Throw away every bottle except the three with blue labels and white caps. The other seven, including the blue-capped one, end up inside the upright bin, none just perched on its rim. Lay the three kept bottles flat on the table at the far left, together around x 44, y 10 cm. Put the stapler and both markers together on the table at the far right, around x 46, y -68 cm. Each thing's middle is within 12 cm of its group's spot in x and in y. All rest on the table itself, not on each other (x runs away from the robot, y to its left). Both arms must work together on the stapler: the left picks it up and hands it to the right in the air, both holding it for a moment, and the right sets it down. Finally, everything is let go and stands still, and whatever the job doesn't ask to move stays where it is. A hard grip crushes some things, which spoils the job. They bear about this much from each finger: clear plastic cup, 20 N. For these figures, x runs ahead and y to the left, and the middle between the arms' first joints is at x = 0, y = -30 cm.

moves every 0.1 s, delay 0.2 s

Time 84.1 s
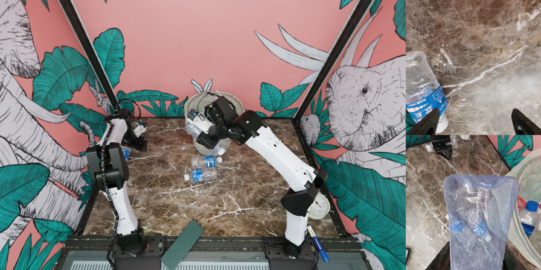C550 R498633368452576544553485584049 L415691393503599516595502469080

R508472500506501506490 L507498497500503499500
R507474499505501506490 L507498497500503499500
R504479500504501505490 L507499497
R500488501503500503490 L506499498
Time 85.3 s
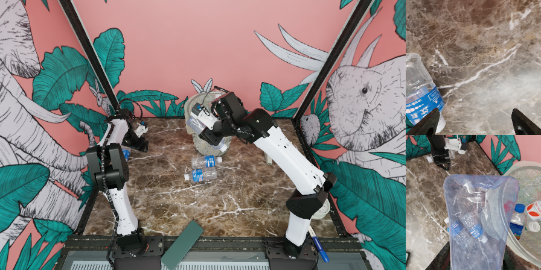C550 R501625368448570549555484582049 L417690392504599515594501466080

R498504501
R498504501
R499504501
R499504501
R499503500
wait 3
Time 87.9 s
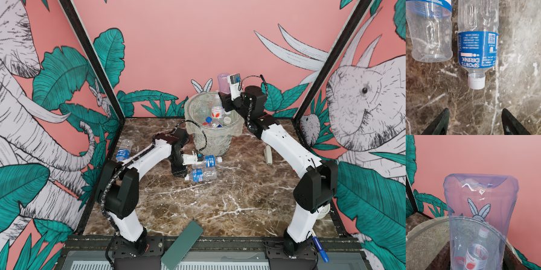C550 R525616418457509590590494544049 L477690359517598506520502402057

R510511500509502507490 L501505498
R507517500505502504490 L501504498
R505514500501502502514 L501504498
R504513501499501501507 L501504498
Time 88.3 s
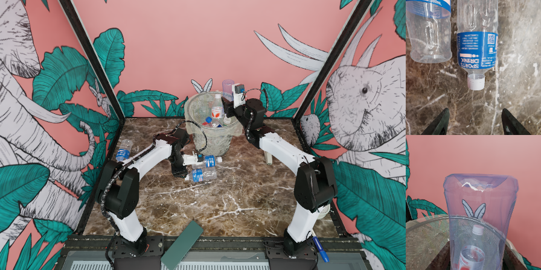C550 R528624419459499591591497541049 L477690359517598506520502402057

R504508501499501501525 L501504498
R504507501499501501518 L501504498
R504507500499501501511 L501504498
R503507500 L500504499
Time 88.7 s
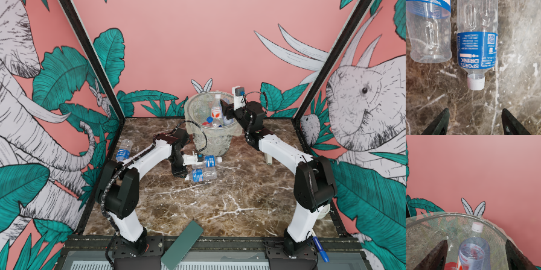C550 R529626419459498591591497541070 L477690359517598506520502402057

R503507500 L500503499
R503507500 L500502499
R506502494497501500500
R509495488496501500500
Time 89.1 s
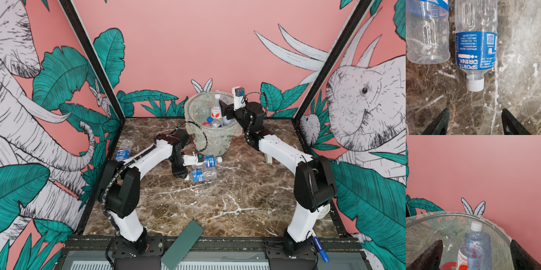C550 R529627419459499591591497541076 L478691359517598504520501402057

R514491478489502502500
R521486469484503504500
R530487459478505509500
R536496454473507512500
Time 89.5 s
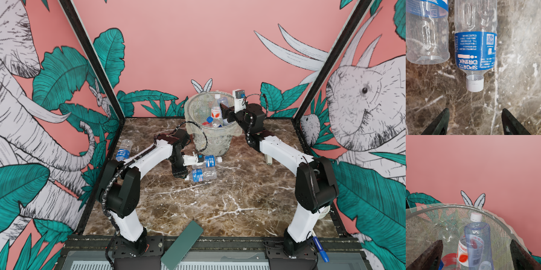C550 R530630417460506591592501540076 L478691359517598504520501402057

R543517448466510514500
R546535444460512515500
R542537448463512513500
R537530453469512512500
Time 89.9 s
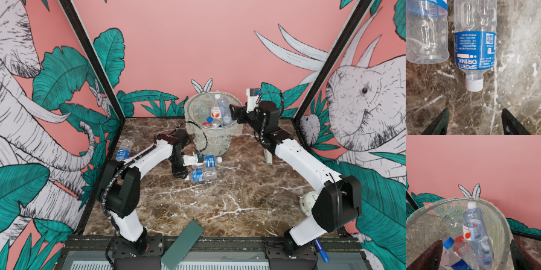C550 R541626405464520591593520532076 L478691359517598504520501402057

R527519463478509508500
R521512471485507506500
R513503481493504502500
R507496488498501500500
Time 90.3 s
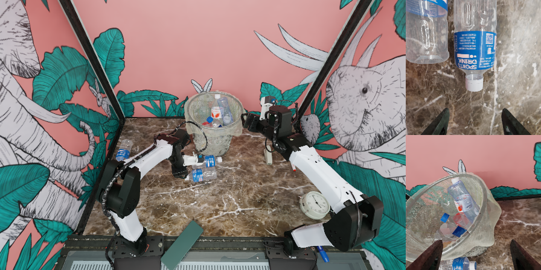C550 R552632394471540587592538514076 L478691359517598504520500402057

R504495492
R503494492
R503494492
R503494492
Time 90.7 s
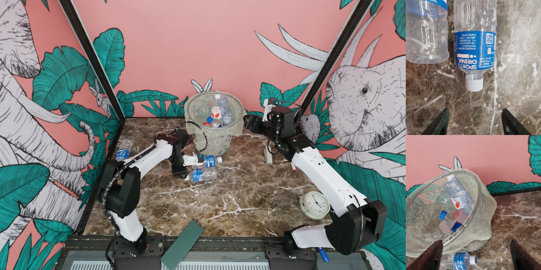C550 R553633392472542586591540510076 L478691359517598504520500402057

R503494492
R502494492
R502494493
R501495495
R500497497
hold
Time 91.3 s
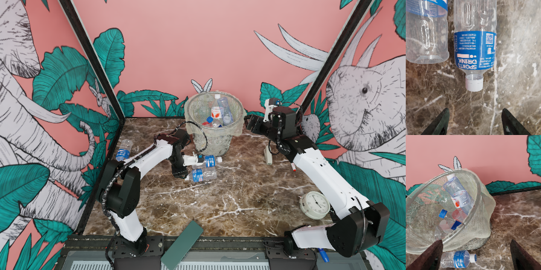C550 R554632390472542586591540510076 L478691359517598504520500402057

hold
hold
hold
hold
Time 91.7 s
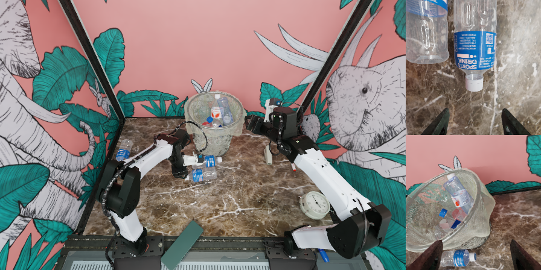C550 R554632390472543586591539510076 L478691359517598504520500402057

R500498501
hold
hold
hold
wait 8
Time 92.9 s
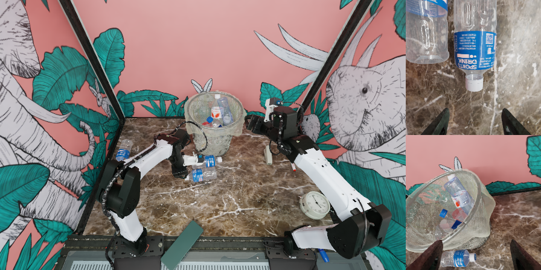C550 R554631390472542586591539510076 L478691359517598504520500402057

R505509492495503502500 L504511507502500499500
R511517484489505505500 L509522513504500498500
R524531468480511509500 L513537515505500498500
R535542453472517512500 L514548512505500498500
R544554439466523515500 L509544505502500499500
R547562431461526517500 L505534501501500500500
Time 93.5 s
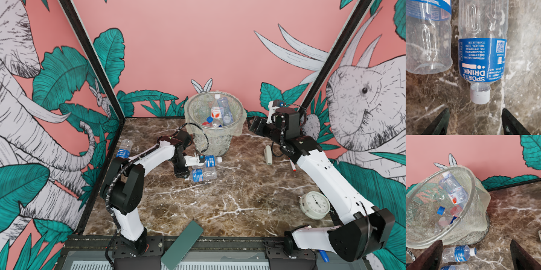C550 R558633386475548584590544502076 L480698361518598505520502402057

R548565429461530517500 L501519499500500500500
R546564429461532517500 L498510495499500501500
R542561431464533516500 L497506495499500501481
R541558433466535516500 L497506494499500501481
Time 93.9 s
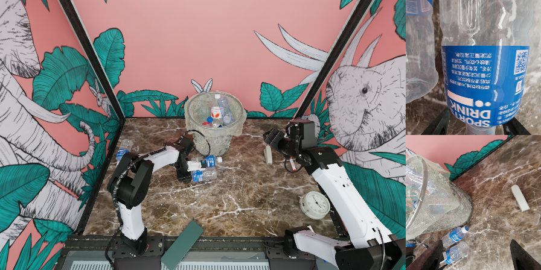C550 R574644368487567573578553466076 L481707361518598505519501402057

R538555435468536515500 L497506494499500501470
R536552437470537515500 L497505495499500501480
R534549441472538515495 L498505496499500501489
R532547443474538515495 L498505496499500501490
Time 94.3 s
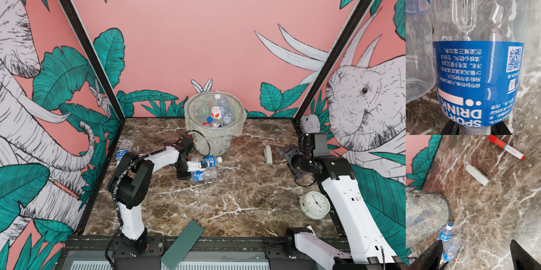C550 R587655351499582557550550429076 L481708361518598504519501402030

R529545446476539514492 L496495491497500502481
R527544448477539514494 L493485487495500503481
R524541450478539514491 L488467481494499504481
R523540451479540515494 L484449478494498505490
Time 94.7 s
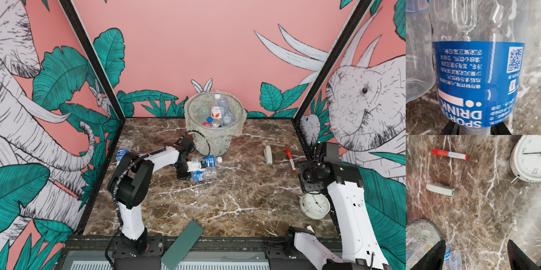C550 R600665337507591540511539408067 L481708361517598504519501402030

R519539452481540515491 L479442483500495503490
R516540452481541516494 L475443489506492502490
R512539453482541517491 L459458492507482502490
R509537453482541518494 L446473495506473503490
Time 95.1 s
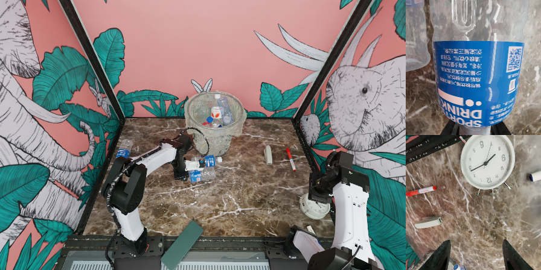C550 R611673326511596525467527409056 L478697355515599500521497402030

R506536453484541518492 L438486501503466503490
R503535453485541519494 L440492507502463502490
R499534455486540518491 L451494511502468501490
R497533458488539518494 L459495511502473500490
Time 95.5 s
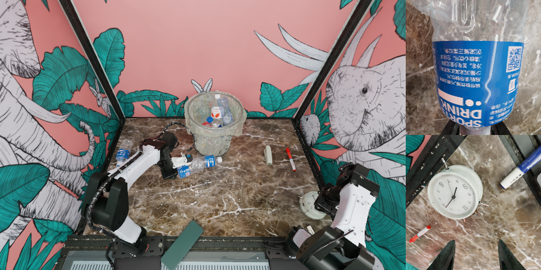C550 R619681315507599511429513431046 L463689354513599508545502411030

R493532463490533517494 L471493510503481500490
R492531467491529516500 L477493509504486500490
R488530475493521514500 L486493506504492501490
R486530481494515512500 L491493505504497501490
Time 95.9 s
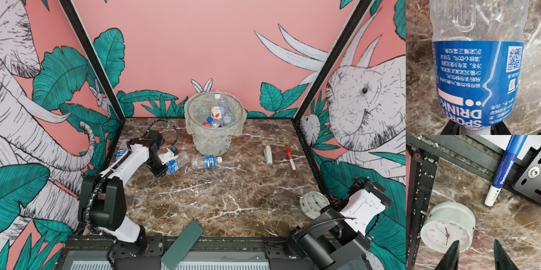C550 R624688304499600503407501464036 L451689357510599510567500426030

R481522486495508511500 L494493504503499501490
R477515488495504512500 L494493503503499501490
R477511489495502512500 L494493503503499501490
R476510489495502512500 L495493503503499501490
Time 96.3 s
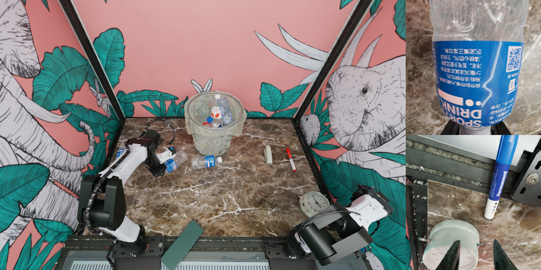C550 R625693301496600502403497477036 L450689357510599511570501428030

R476510489495502512500 L495494503503499501490
R476510489495502511500 L497494503503499501490
R476510489495502511500 L498496502
R476510489495502512500 L499498502
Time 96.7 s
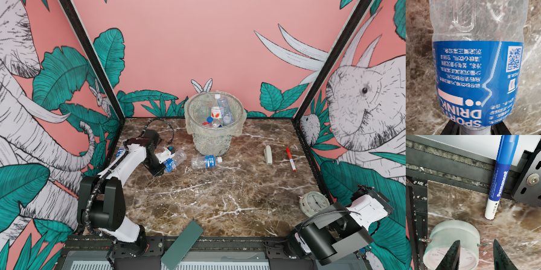C550 R625694300496600502403497478036 L449688358510599512570502429030

R480507491496501510500 L500499502
R485504494497501507500
R490501496498501505500
R494500498499500503500
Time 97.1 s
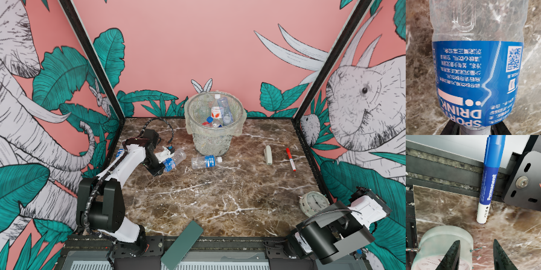C550 R622696299490600499403490479036 L448688358509599513571503429030

R497500499
hold
hold
hold
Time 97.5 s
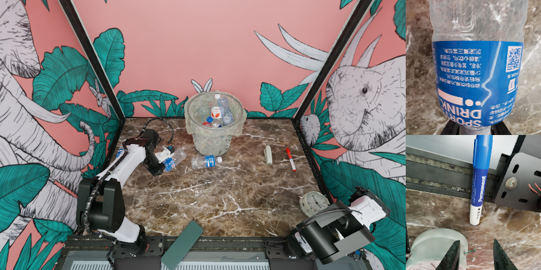C550 R619696298487599498403487480036 L448688358509599514571503429030

R502505502500504499510 L493501505500494500490
R504509503501509498510 L485502509501488499490
R508522505502507495506 L469506517501476499490
R513532507503504493500 L457509523501467498490
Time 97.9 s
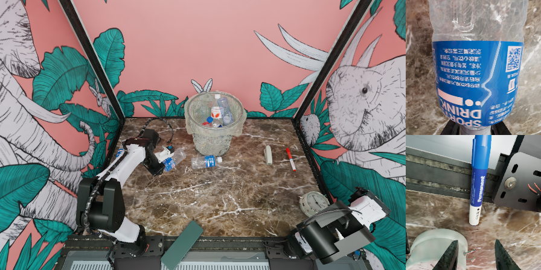C550 R619696298486599498403486481042 L448688359509599514572503431030

R512537507503502493500 L447514529500460498490
R512535507503501493500 L441517531500457497490
R509526505502500494500 L443517529500460498490
R506519504502500496500 L447516526500464498490
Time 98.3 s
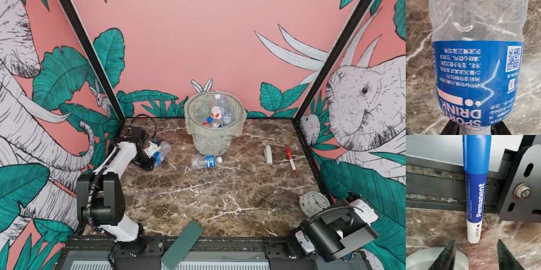C550 R618706297485599498402485486045 L433690365505598518591503459030

R504510503501499498500 L459520523501474498490
R501504502500499499500 L468526522502482499490
R502501502500499499482 L481534517503491500490
R502500502500500498482 L489539514503496501490
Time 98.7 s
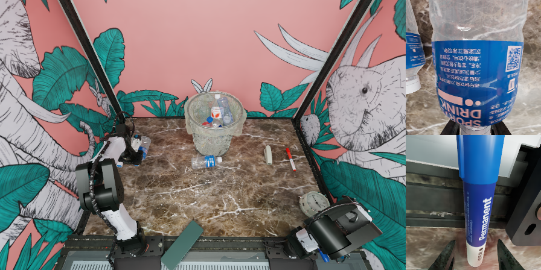C550 R617712297486599498402485486045 L416694373500598519600501493030

R502500501500500499472 L497536505501499500490
R502500501500500499481 L500534496497499499490
R502500501500500498490 L501524492496499499490
R502500501500499499491 L501517491495499499490
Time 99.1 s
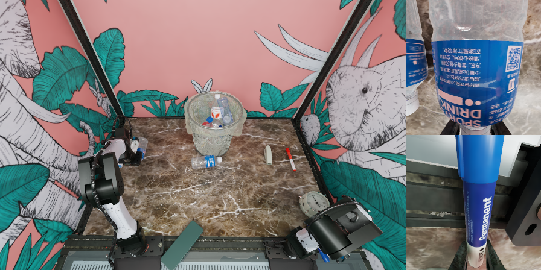C550 R617712297485599498402485486018 L413703377499598522600502498030

R496490499499499501483 L501514491495499499514
R491479496498498504483 L501513491495499499507
R488460497497491505483 L501513491496499499515
R488445500496485505490 L501513491496499499508
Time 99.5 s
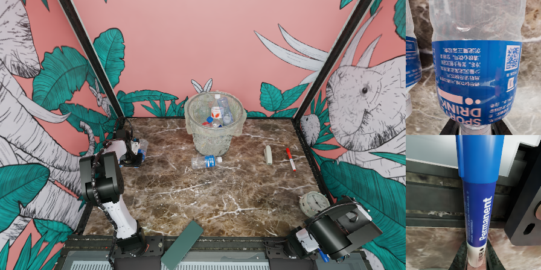C550 R616712297484599498402484486018 L413705377499598521600501498035

R496449510497475501490 L502504486494500498506
R501459516498468498490 L504496480492500498500
R503473523498460496490 L507481476492502498500
R506480529498455495490 L510466476493504499500
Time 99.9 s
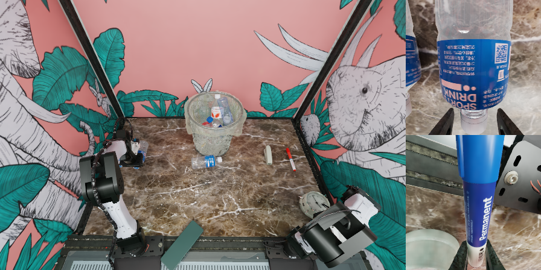C550 R616698301485599495406485470018 L413706376499598520600501498046

R506485534498452494490 L520457488501513501500
R507488536498452494490 L529457498507521504500
R506491538499452494490 L547468501509532505500
R506493540500451494490 L560478501510540507500
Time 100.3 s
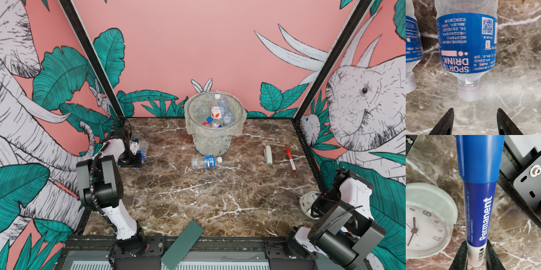C550 R616692311492599490429487431018 L415698371500599517600501494046

R504495541501450494490 L567487497509543507509
R503495543502450494490 L567489496510544507509
R502497544503449495490 L566489499512543507513
R502498546503449496490 L567489500513543506509
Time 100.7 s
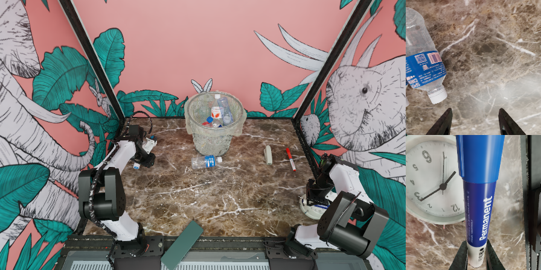C550 R614692323499599486471487405018 L435690372504596526590508458052

R502499547503449497490 L568489502514543506513
R502499549503448497490 L570490503515543506509
R504499548503452497490 L569492504516541505514
R504499546503456497490 L568494504516539504509
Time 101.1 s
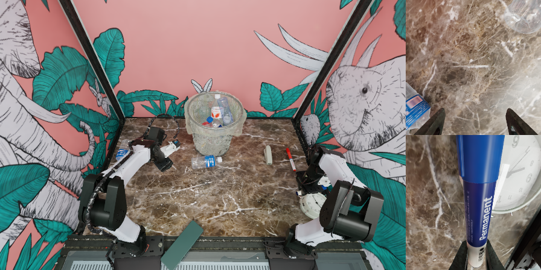C550 R612693335504599487521486403018 L457687371512593533563519425069

R505498539503465497490 L559499507514532503513
R505498534503472497490 L552506509512526502509
R506497526503481497490 L537514511508516501505
R506496522503488497490 L526517511505509500500
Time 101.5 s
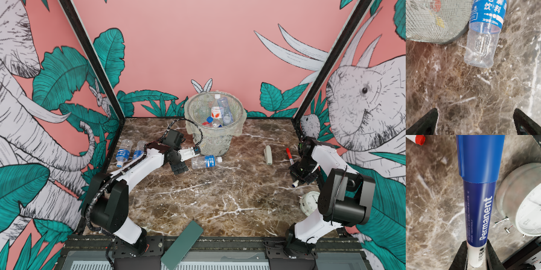C550 R611694346507599490557487419018 L478685371523589539531531410086

R506496516503494497490 L513512507502505500500
R505495513504497497490 L506509501500503501500
R505495511504498497490 L504506499
R505495511504499497490 L504504499
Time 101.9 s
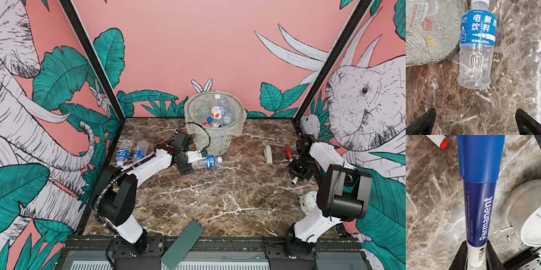C550 R611695349508599490565488425018 L484690373526588539523534409088

R505495510504499497490 L504504499
R505495511504499497490 L504505499
R505496510503499497490 L504505499
R504496508503499498490 L504504499
R502499504 L504504499
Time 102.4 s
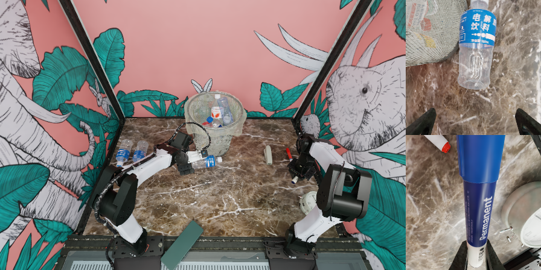C550 R612694351509599492566488425018 L485690373526588539522534409088

L503502499
L502501500
hold
hold
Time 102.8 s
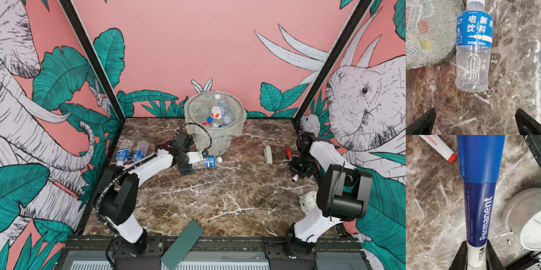C550 R612693352511599494566488426018 L486691372526588539520534408088

hold
L499502499
hold
hold
hold
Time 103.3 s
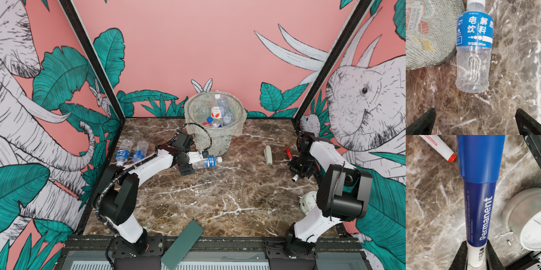C550 R612693352511599494566488426018 L486691372526588539520534408088

hold
R500502505499492500490 L503504506501504500500
R499503511499484500490 L507507512502509499500
R499505524498471500490 L511518522503506498500
R499504536499461500490 L517524530505502496500
